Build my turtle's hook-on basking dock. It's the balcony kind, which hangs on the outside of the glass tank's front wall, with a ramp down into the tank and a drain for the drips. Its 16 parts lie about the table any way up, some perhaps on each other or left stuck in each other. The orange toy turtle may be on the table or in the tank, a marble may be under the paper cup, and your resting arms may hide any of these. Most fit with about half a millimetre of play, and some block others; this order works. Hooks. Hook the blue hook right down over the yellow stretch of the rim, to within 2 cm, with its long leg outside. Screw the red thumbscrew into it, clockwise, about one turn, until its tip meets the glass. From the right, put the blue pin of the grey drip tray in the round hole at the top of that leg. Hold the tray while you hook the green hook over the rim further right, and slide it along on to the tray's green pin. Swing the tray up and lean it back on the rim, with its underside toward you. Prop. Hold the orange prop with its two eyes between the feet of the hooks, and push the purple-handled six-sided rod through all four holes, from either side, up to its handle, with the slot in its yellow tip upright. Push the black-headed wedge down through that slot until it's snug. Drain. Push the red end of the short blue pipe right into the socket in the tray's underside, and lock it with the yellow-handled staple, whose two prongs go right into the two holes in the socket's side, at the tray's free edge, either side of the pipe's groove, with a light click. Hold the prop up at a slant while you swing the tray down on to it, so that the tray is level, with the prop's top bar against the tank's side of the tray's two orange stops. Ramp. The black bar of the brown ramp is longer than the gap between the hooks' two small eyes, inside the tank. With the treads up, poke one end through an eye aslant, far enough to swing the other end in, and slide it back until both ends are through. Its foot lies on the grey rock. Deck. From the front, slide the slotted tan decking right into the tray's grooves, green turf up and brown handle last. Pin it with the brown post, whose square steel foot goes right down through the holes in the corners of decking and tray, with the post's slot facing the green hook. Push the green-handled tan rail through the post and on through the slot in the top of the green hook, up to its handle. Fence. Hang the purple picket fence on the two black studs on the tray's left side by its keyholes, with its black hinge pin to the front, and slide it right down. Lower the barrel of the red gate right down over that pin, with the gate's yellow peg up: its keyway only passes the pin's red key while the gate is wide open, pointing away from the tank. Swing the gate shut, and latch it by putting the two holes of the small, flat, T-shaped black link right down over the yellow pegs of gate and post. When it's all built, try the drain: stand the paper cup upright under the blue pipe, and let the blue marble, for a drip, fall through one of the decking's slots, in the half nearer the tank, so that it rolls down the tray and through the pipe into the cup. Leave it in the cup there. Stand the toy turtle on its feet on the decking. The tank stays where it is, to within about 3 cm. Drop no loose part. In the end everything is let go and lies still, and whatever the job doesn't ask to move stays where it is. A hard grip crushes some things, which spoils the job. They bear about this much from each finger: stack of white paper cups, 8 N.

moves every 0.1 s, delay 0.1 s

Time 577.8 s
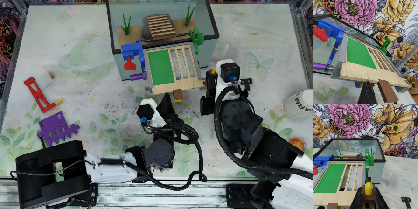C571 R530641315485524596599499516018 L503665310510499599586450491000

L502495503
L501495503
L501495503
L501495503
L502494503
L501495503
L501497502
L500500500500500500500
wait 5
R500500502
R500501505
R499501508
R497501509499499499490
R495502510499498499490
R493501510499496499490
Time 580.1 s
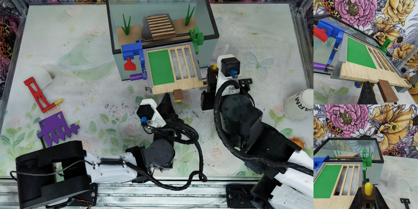C571 R531642319486525596599498515018 L503665310510499599586450491000

R493505502
R494506502
R494504502
R495503501
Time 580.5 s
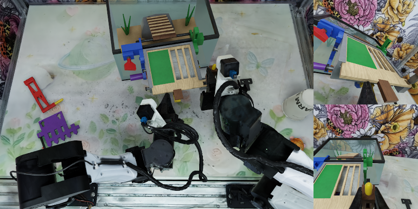C571 R531643319486525596599498515018 L503665310510499599586450491000

R495502501
R495502501
R495502501
R495502501
R496502501
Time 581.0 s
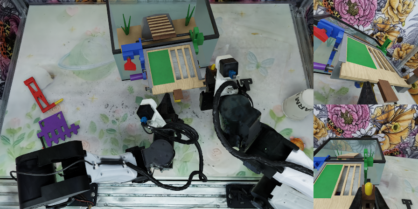C571 R530643319485525596599498516018 L503665310510499599586450491000

R498501500
hold
hold
hold
